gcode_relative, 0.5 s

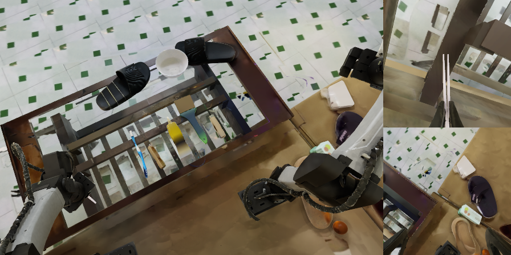R 156 -518 317, 32 -33 -89, -74 -67 -1, 93. L 239 276 14, 13 8 -99, 50 -87 0, 7. Camera 11 -1 860, 32 -14 -94, -40 -92 0

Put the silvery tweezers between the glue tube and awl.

T2 G91 G1 X6.7 Y-50.0 Z59.4 A0.0 B-0.3 C-4.5 S0.0
